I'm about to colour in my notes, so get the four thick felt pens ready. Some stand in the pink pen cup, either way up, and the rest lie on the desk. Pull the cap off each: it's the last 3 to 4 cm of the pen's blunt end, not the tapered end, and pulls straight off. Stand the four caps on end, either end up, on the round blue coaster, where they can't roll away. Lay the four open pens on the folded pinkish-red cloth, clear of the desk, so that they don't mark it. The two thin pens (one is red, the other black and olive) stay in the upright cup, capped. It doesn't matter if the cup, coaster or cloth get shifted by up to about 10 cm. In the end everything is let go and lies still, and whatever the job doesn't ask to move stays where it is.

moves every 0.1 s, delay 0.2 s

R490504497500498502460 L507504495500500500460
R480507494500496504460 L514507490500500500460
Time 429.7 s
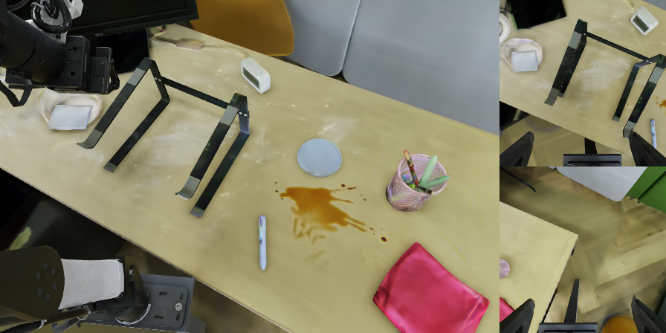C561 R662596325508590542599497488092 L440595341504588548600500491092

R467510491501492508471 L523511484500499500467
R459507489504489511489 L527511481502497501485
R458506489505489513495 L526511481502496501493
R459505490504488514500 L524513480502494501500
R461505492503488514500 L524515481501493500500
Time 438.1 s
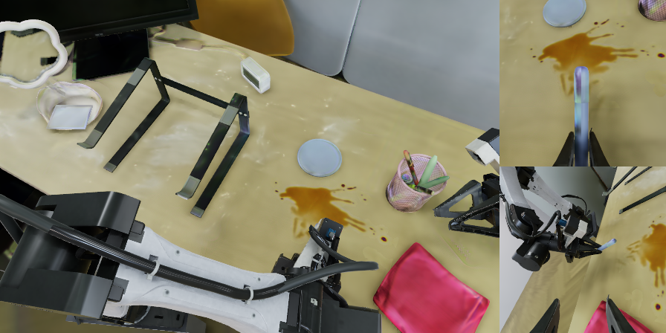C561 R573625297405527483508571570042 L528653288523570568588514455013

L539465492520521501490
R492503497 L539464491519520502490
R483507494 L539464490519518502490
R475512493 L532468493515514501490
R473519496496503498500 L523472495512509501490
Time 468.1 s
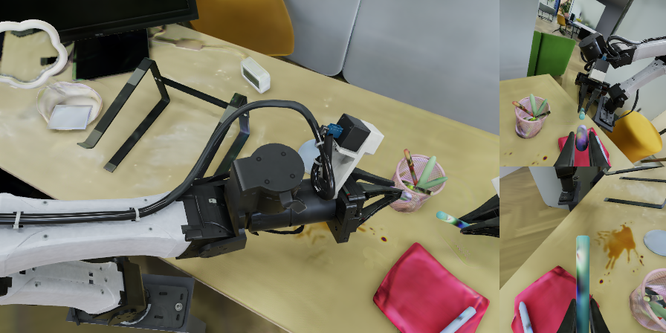C561 R583633295415553495503514599011 L549606301597512521524460411012

R499517485508490489490 L501527530500499513490
R499516489509490490490 L503519529501500511490
R499515491510490489490 L505510530503500510490
R498515492510489488490 L505509531503500512490
R498512495509490489490 L505507527504500510490
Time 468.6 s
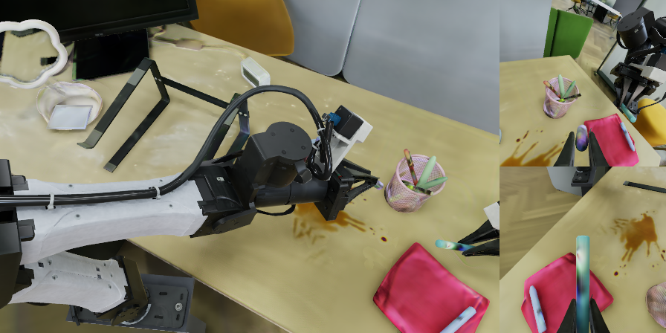C561 R584639288422562487492510599011 L547620313591533524536464414012

R497510498510489489490 L506507528504500511490
R496507498512488490490 L505510530504499513490
R495504501511490492490 L506506526504499510490
R495506500511490491490 L506507529504499511490
R495508499511489489490 L505510532504498513490
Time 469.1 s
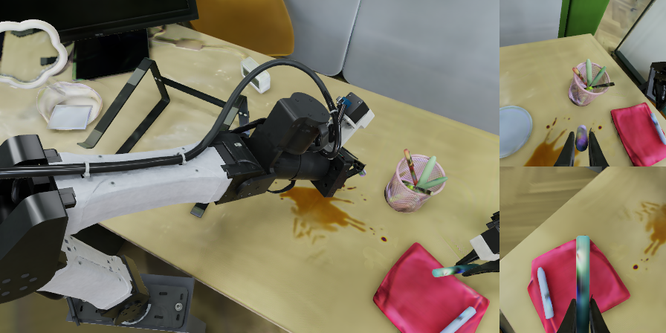C561 R585645282434573480478506597011 L547630324581552525544472415012

R495506500510490491490 L505507530505498510490
R496507501510490491490 L504510532505497511490
R496508499510489490490 L503513535505497514490
R495507499509490491490 L504511534505496512490
R495508500510490491490 L503513535506496512490
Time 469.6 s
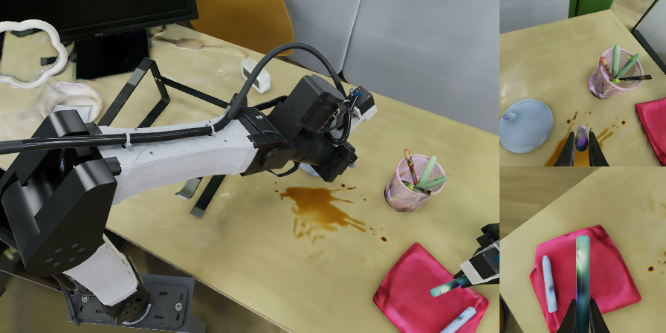C561 R585650278447581477465504593011 L547638334569568525550480415012

R495510499510490491490 L503515537506496513490
R495511498510490491490 L503517538505496513490
R495513498509492492490 L501522535505497512490
R495514499508493493490 L501522529505497510490
R495514500507495494490 L502519524505497509490
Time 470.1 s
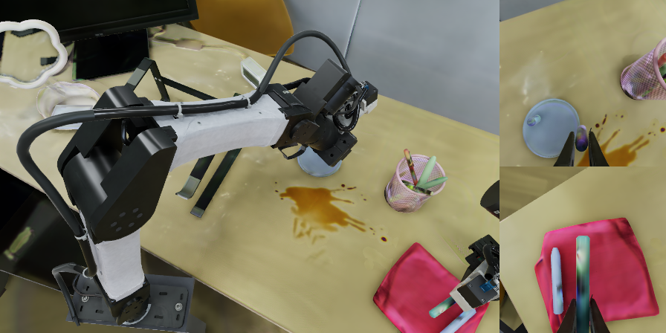C561 R586656273460589476452501587011 L546649346553580527555492417012

R497513500506496495490 L502514520504498507490
R498513500504498496490 L503511516504498504490
R500514499503499496490 L503508513504498502490
R501514498502499496490 L503508510504498501490
R501513499502500496490 L504507509504498500490
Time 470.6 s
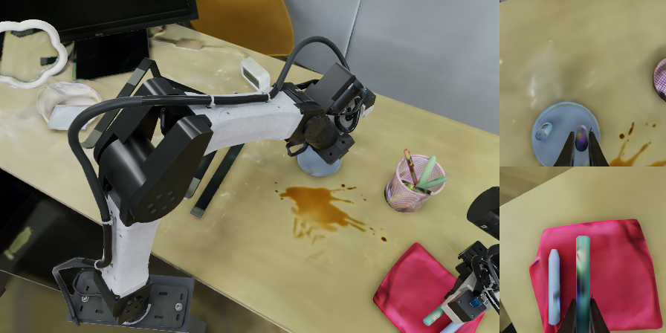C561 R584659272463590479448499585011 L546657350546584529556497417012

R500510500502500497490 L502506507503498501490
R501510500501500497490 L500510505502498502490
R501510499501500497490 L500513504
R500511499501500497490 L500513504
R500510499501501497490 L499513502
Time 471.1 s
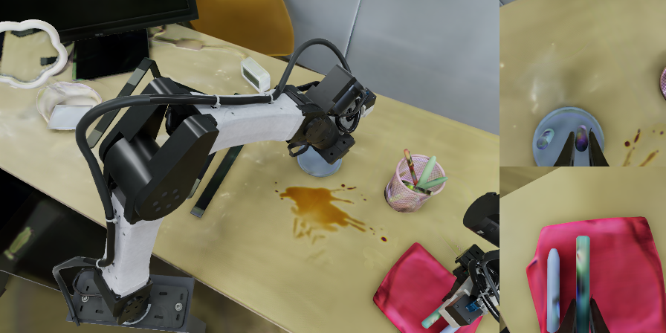C561 R584661272463591479447498585011 L547658351547583531556499417012

R500509500501501497490 L499513502
R501508500501501497490 L499511502
R500507500501501497490 L499510502
R500506500501501497490 L499508502
R500506500501501497490 L499508502
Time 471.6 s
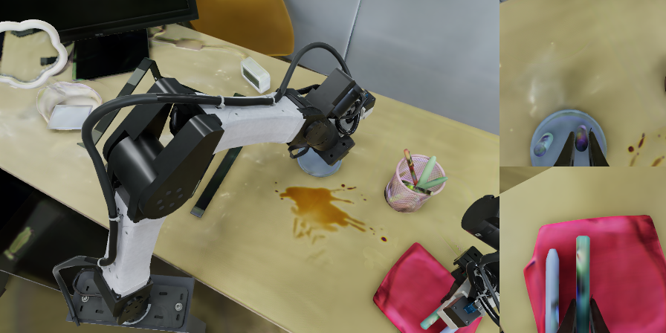C561 R585663272463591479447498585011 L547660351547583531557499418012

R500505500501500497490 L499507502
R501504501501500497490 L499508502
R500502501 L499507501
L499504500
hold
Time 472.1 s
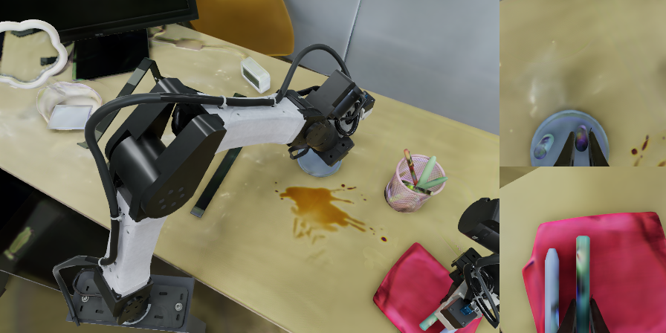C561 R585664272466592479447499585011 L546661352545583532557500418012

L500502500
R498499501 L499502500
R498499501 L499502500
R498498501 L499502500
R498498501 L499502500
R498498501 L499502500
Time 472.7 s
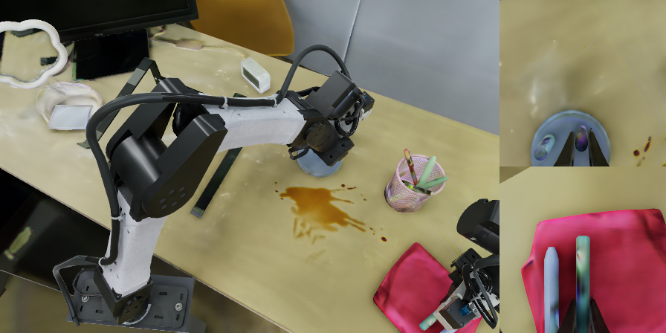C561 R585665272466592480447499585012 L546661352545583532558500418013

R498498501 L499502500
R498498501 L499502500
R498498501 L499502500
R498498501500500501514 L499502500500500500514
R498498501500500501514 L499502501500500500513
R498498501500500501512 L499501500499500500510
L503495499
L505491499
L505491499
R500490500 L504483499
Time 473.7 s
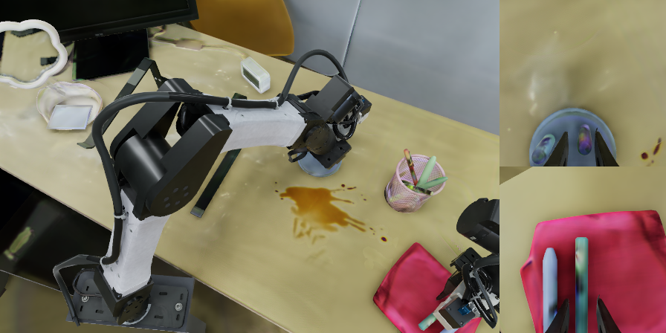C561 R585664272466592480447499585024 L545664352543584532558502419024

R500481500 L504474500
R504465506500504499500 L505456501501501496500
R508453513501508498500 L510436504503502492500
R512456524501512497495 L508429496503503486518
R517467532502515496495 L505430487503504482518
R522478533502515493500 L498442479500505483508
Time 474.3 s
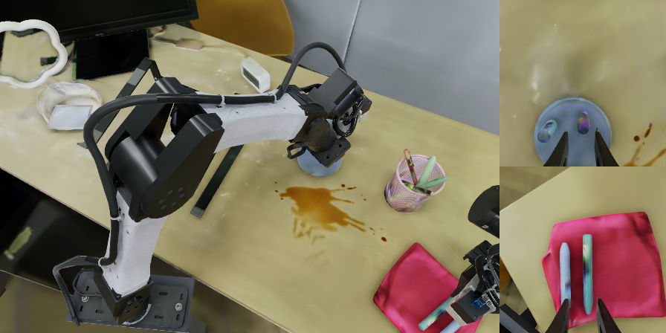C561 R588650275470593479454505589021 L544653350545584531557499418037

R519482535501515491500 L493455473497505483500
R513483539501515491500 L491462470496506482500
R508489535501513491500 L491468473496505484500
R504491535500514490500 L491465473496506482500
R501490538499517488500 L491463472496507480500
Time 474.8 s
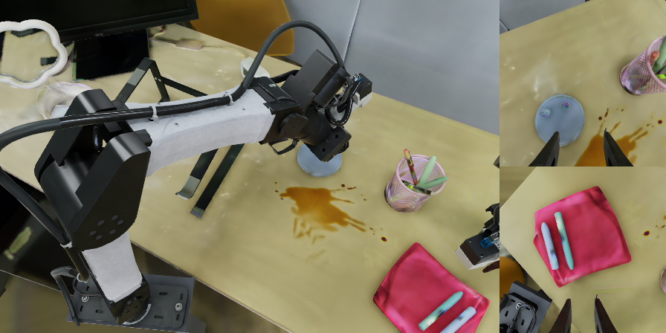C561 R592642288475595484472509595020 L542638341561575527552489415041

R500493533500515490500 L492470476496506484500
R498494533500516489500 L493468474495506483500
R496493534499518487500 L492468472495507481500
R496495532499517489500 L491473476495506484500
R495497533499518489500 L491470475496506484500
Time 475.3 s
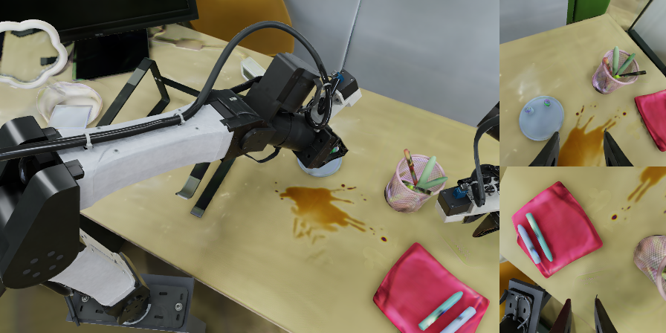C561 R589637301484598485490513599020 L538628332577560521543476413041

R493495535499519488500 L491470473496507483500
R492496534499517489500 L491473474496506484500
R493499536499517489500 L491472475495506484500
R493500538499517489500 L490473474495507485500
R491500542500517489500 L489473473495507485500
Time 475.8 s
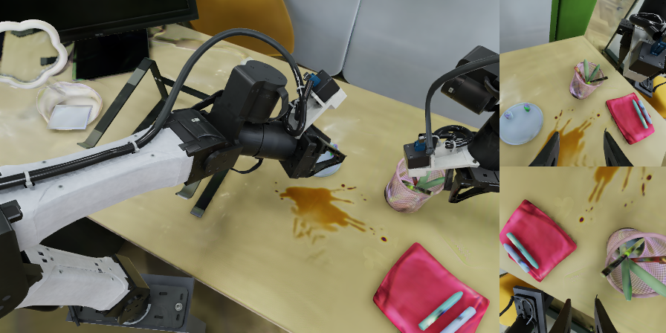C561 R583634313493599484510516598020 L535618323589544515531467411041

R496507535500514490500 L488469470495507484500
R501512527501511492500 L487469469495507485500
R506513519500509494500 L488472471495506487500
R508510514500507495500 L491478476496505490500
R509509509500505495500 L493484479496505492500
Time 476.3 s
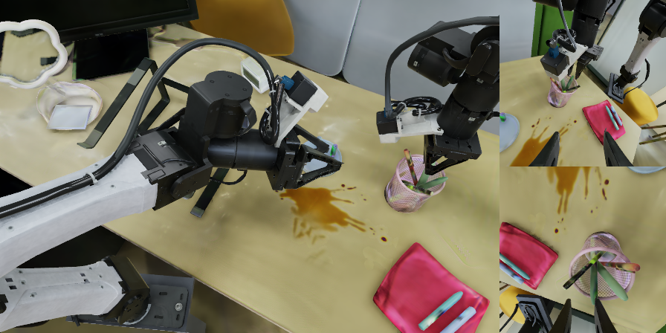C561 R578635325499599485526515595020 L531607314596526508519459411041

R509509506500503496500 L494487482497504494500
R509510505500502496500 L495488482498504495500
R510511503499502496500 L496488484499504495500
R510511502499502496500 L496489485499504495500
R510512501499502496500 L497492487499504496500
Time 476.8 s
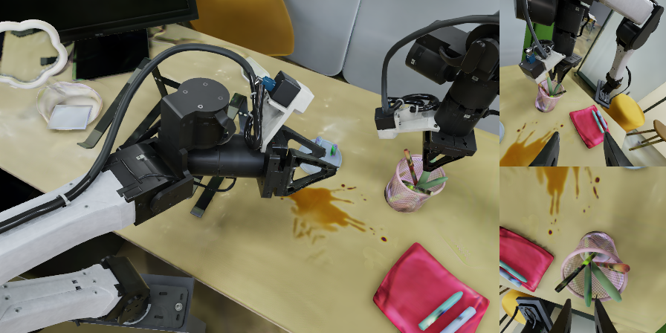C561 R579636327499599485528515595020 L528602309598519506514455412041

R511513500498502495500 L497493487499504497500
R512512499498502495500 L497492487500504497500
R512512499499502496500 L497491486500503497500
R512511499499502496500 L497494488500503498500
R512508499499502496500 L498497491500503499500
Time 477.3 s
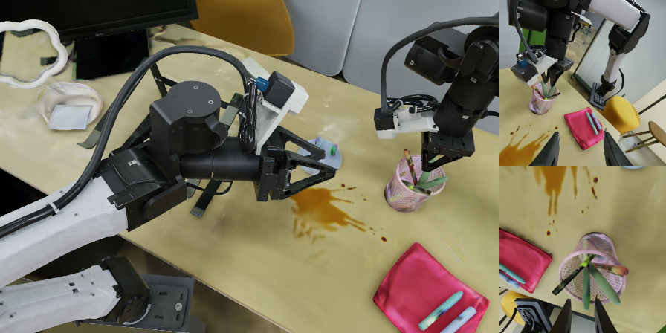C561 R579638327499599485529515595020 L527599307599515505511454412041

R511504500499501496500 L499500494
R511504500499501496500 L499500494
R510504501500502497500 L499500494
R509504501500501497500 L499500494
R506502499 L499500494
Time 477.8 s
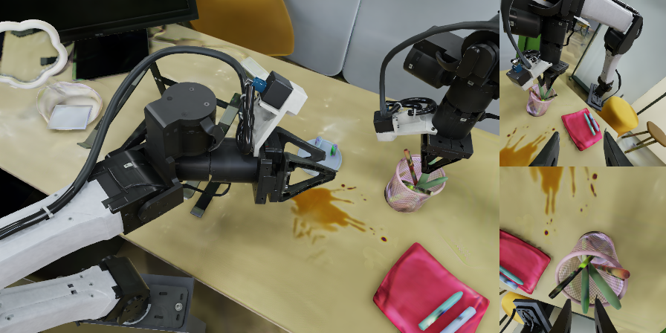C561 R580639327501599484530515594020 L527598306599514504511454412041

R503499499 L499500495
L499500497
hold
R500497500
R499497500
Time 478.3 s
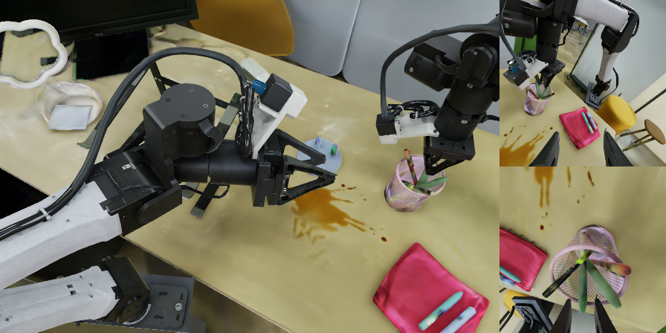C561 R582641327503599484530515594020 L527598304599514502509453412041

R499497500
R499497500
R499497500
R499498500
hold
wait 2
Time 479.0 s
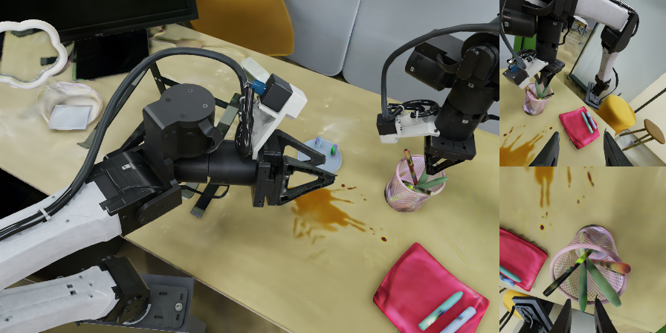C561 R582640327503599484530514594020 L527598304599514502509453412041

hold
R502503499500501501500
R505507497500501502500
R508511495
R510513494498502502500
R507509496
R505509496
R503509496
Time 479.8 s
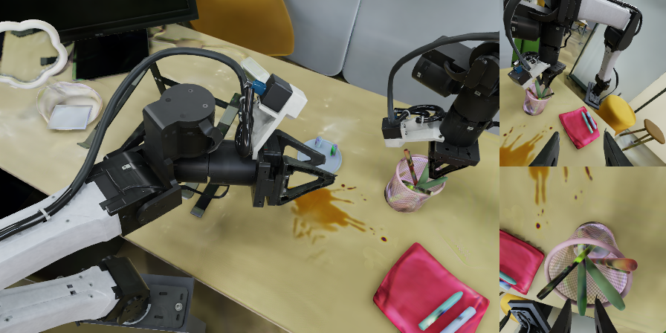C561 R585644326502599485532514594020 L527598304599514502509453412041

R503509495
R503509495
R502509495
R502508495
R502507496
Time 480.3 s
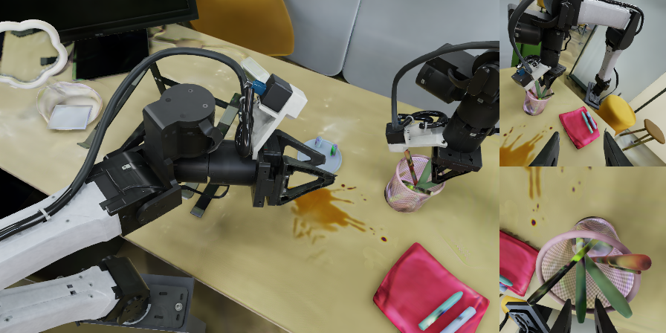C561 R587646325501599485533514594020 L527598304599514502509454412041

R502507497
R501505497
R501504497
R501503498
R501503498
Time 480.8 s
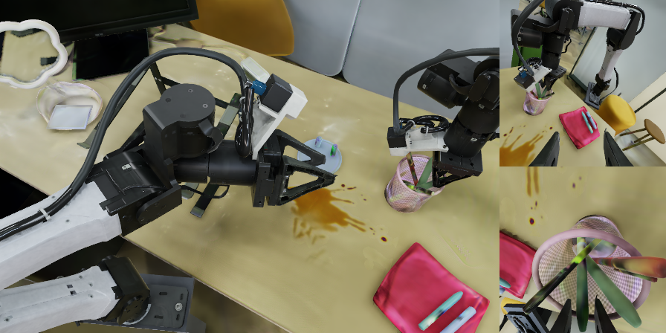C561 R587648324501599485533514593020 L527598304599514502509454412041

R501503498
R501503498
R500503499
R500502499
hold
hold
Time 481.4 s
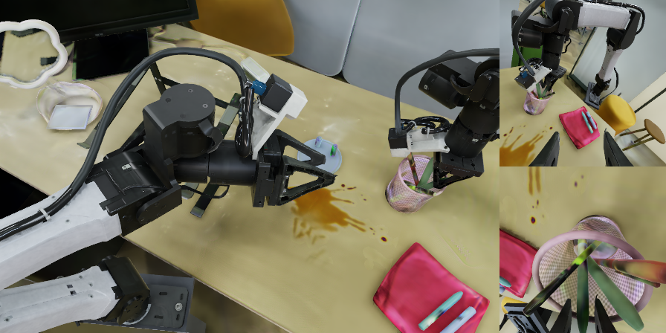C561 R588648324500599484532515594020 L527598304599514502509454412041

hold
hold
R500502500500500500495
R501503499500500500495
R501503499
R501502499
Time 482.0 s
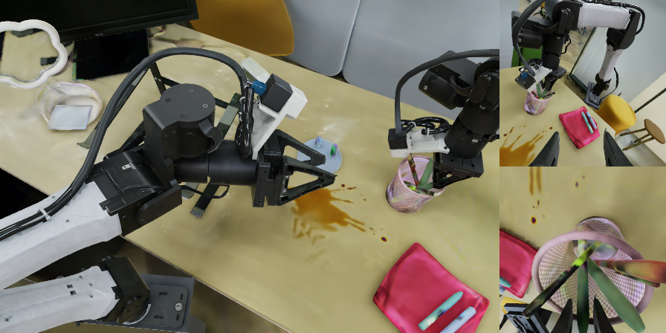C561 R588649324500599484532516594016 L527598304599514502509454412041

R500500500501500500484
R500499500501500500484
R500498500501500500489
R500498500501500500489
R500498501501500500489
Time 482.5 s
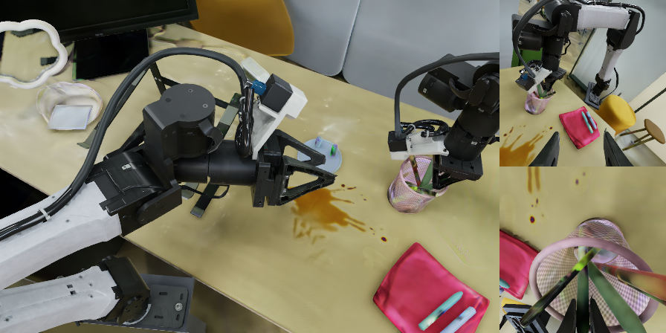C561 R588650323500599483532516594011 L527598304599514502509454412041

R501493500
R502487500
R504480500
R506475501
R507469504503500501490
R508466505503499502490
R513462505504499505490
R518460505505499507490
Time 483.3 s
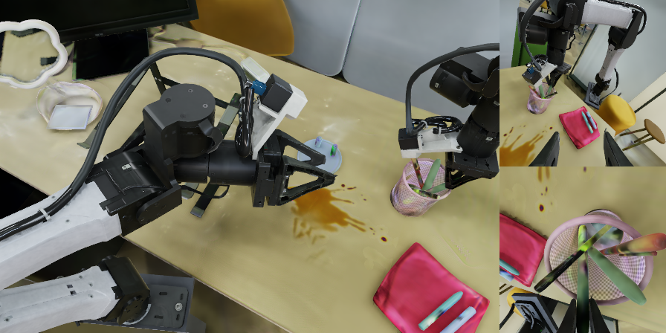C561 R593641321501598481532518593006 L527598304599514502509454412041

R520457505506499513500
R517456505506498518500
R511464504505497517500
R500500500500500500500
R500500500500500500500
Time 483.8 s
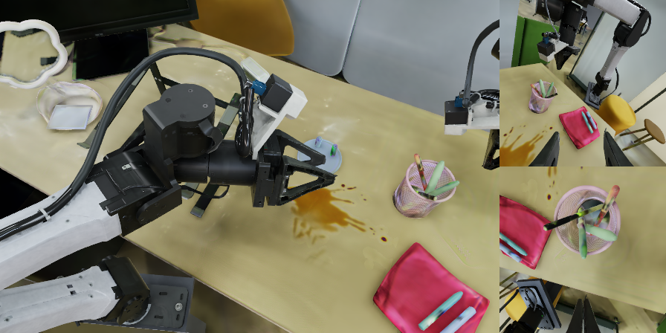C561 R603627322487598487532516593000 L527598304599514502509454412041

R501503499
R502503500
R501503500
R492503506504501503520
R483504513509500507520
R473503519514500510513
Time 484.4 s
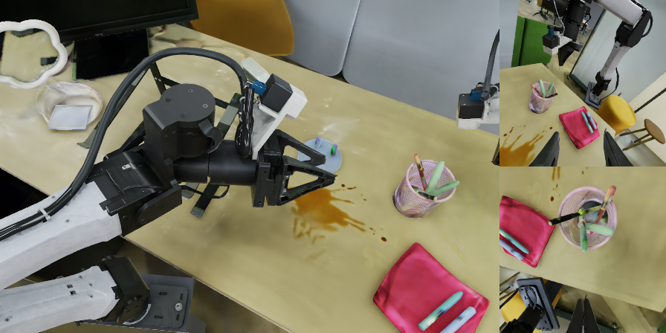C561 R602627323487599489532515594006 L527598304599514502509454412041

R467501519515500512500
R473500509509499509500
R471502506505499506500
R466503511505499506500
R459505515506499506500
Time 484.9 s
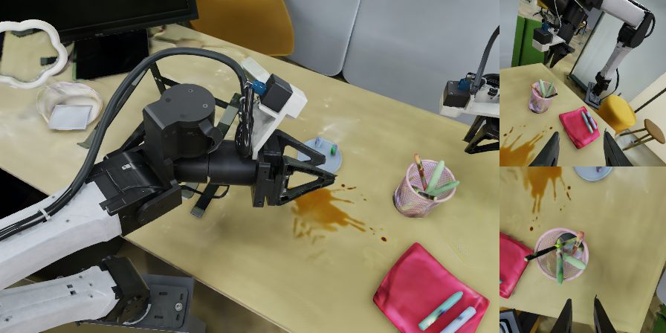C561 R591628333473596511530497595019 L527598304599514502509454412041

R462513502498500499500
R466520490490500493500
R476515492491501493500
R487511496491502492500
R497510496488503488500
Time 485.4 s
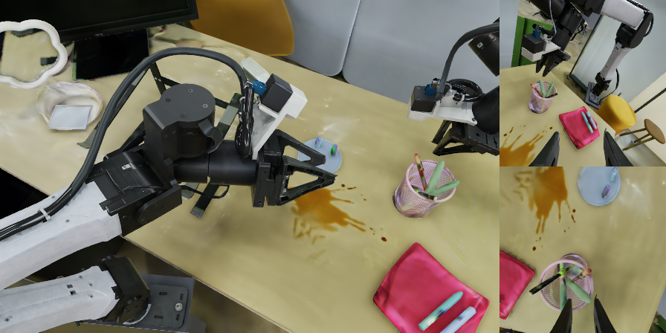C561 R580632331474596507526500597019 L527598304599514502509454412041

R498514496485502486500
R497518497484501485500
R495513501490500490500
R494512502492500492500
R496509501492500492500
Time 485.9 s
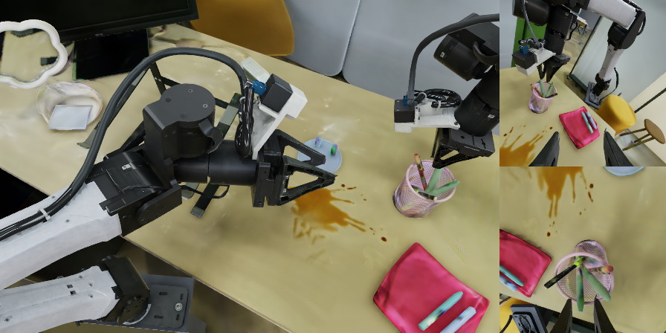C561 R582636327492599486530516594019 L527598304599514502509454412041

R496511501492499492500
R496514501495499494500
R496514501498499496500
R497511500
R498512499
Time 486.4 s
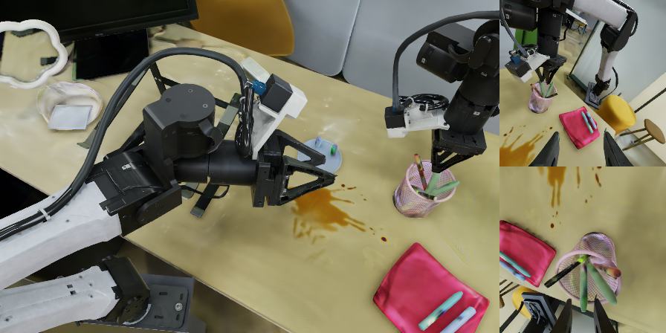C561 R583637326498597478531522593019 L527598304599514502509454412041

R499513497499500497500
R499511497
R499507498
R498504499
R498503499
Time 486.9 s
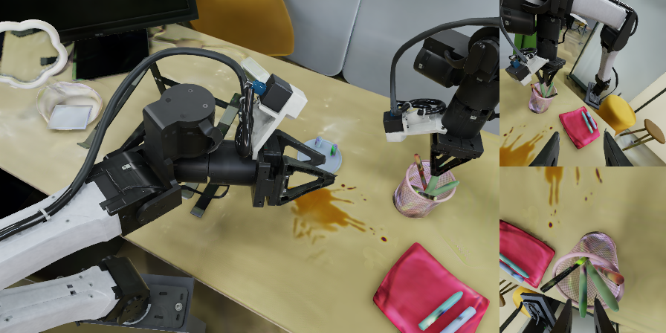C561 R584640326499597477531523592019 L527598304599514502509454412041

R498503499
R498503499
R498503499
R498503499
R499503500
R500503500
R500503500
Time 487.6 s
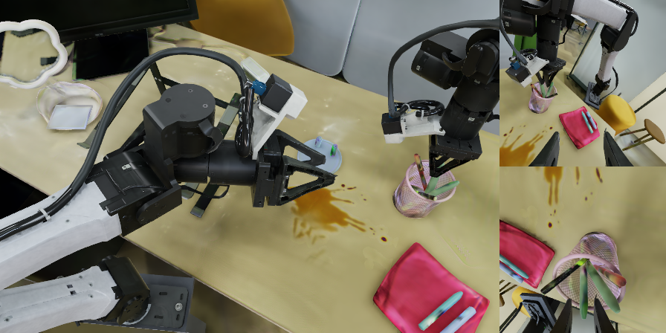C561 R583640325500597478531521593019 L527598304599514502509454412041

R500502500
R500502500
R500502500
R500502500
R500502500
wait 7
R503505498499499497500
R506509496498498494500
R508515494497498491500
R511517491496497489500
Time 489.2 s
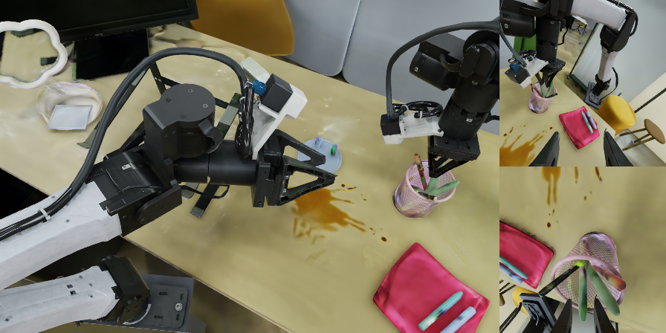C561 R583642326502597477531521593019 L527598304599514502509454412041

R513518490496498489500
R513516491497498490500
R510510494498499493500
R508508496499499495500
R507508496499499496500
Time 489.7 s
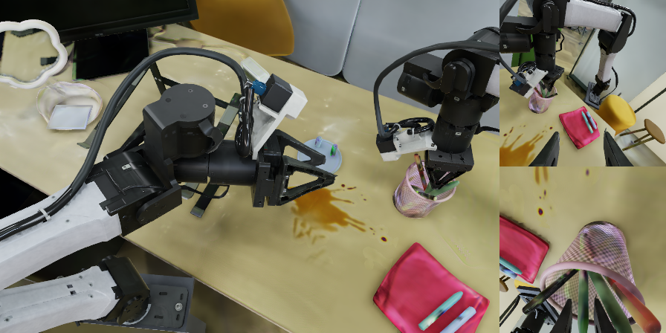C561 R587648322514595472531522592019 L527598304599514502509454412041

R507508496499499496500
R506508497499499497500
R505508497500499497500
R504506497
R504505497
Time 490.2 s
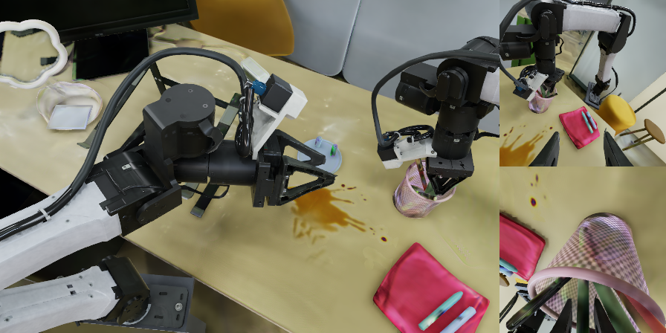C561 R589651321518594471531522592019 L527598304599514502509454412041

R503504498
R503501499
R502499499
R502498500
R502498500
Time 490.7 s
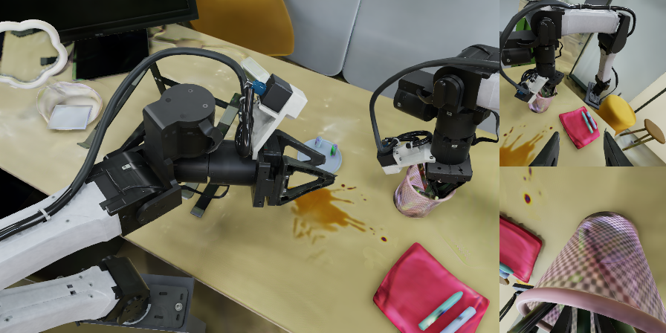C561 R590653320519594471531523592019 L527598304599514502509454412041

R502498500
R501497500
R501497500
R500497500
R500497501
R500496501
R500496501
R500497501
R500497501
R500497500
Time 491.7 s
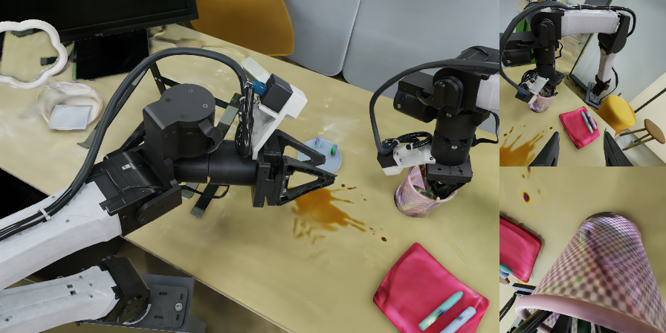C561 R590653320520594471531522592019 L527598304599514502509454412041

R500498500
hold
hold
hold
R499500499499500500481
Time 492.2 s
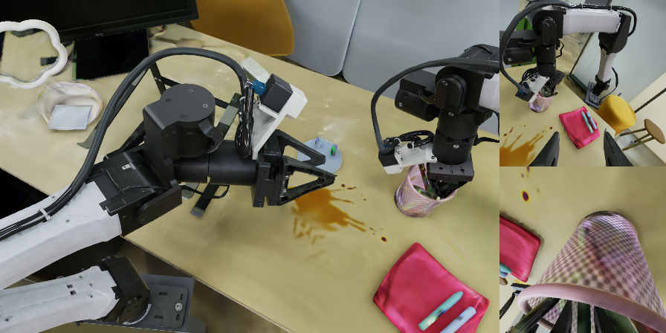C561 R590653320520594472531521593019 L527598304599514502509454412041

R499500499499500500481
R499500500499500500489
R499500500499500500489
R499500500499500500489
R500494500 L503502500
R500489501 L506503500501499500500
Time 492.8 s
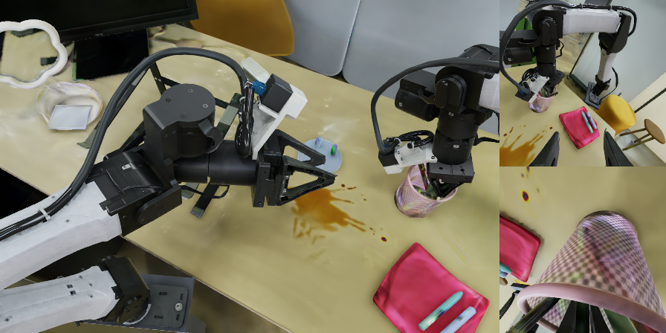C561 R591653320520594472531521593012 L527598304599514502509454412041

R499482503504496502490 L510506500502498499500
R499478506507492503490 L513509501502498499500
R502471506511485503490 L517515502503496500500
R504464507514480503490 L520516503504494500500
R508463508516477505490 L522517504506492500500
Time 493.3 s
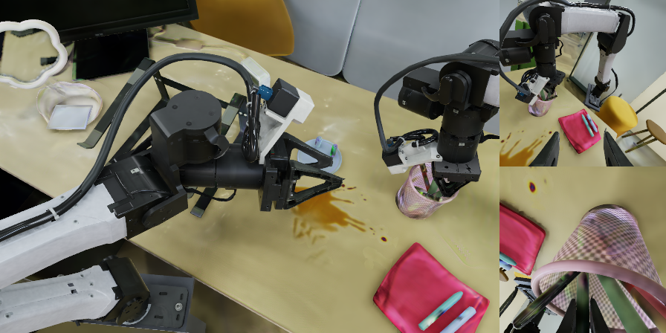C561 R592648319522594474527520594012 L531599303599512503507457410041

R511466509515476506490 L522518506507490499500
R515472508513477508490 L522518508508490499500
R518479507511478510490 L521518509508489500500
R520480506506482514490 L520517509508489500500
R523478507501487518490 L520516508509489500500
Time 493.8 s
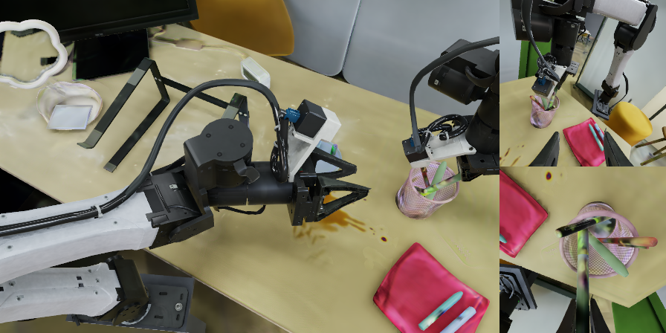C561 R595633321512599499498502600012 L541605303599507512514466407041

R516480505498490522490 L520516508509489500500
R507483502496490525490 L520517508509489500500
R495488496495490526490 L521517508509489500500
R488490494495490528490 L522518509509490500500
R482492491495490529490 L524516509508490500500
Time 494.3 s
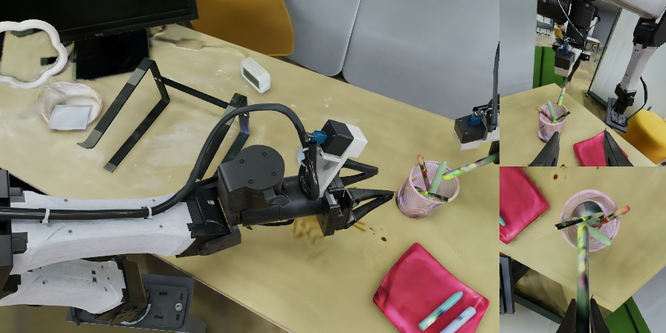C561 R602625324486599498490501600012 L550610304597502523522476406041

R479493490496491529490 L525512509508491499500
R476494489496492530490 L524503508507493498500
R475493488495493530490 L522496508506494497500
R473493487495493530490 L519493507504496497500
R471492487495493530490 L517493506503498498500
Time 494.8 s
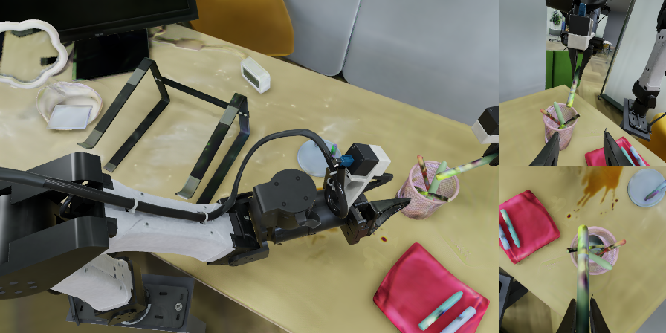C561 R596624321458590491483501598012 L557617306595501530530483406041

R471490486496494528490 L514493504502499498500
R474489488496496524490 L512492503502499497500
R477489489496497520490 L511493502501499498500
R480490490496497517490 L510493502
R484492490496498513490 L510491501
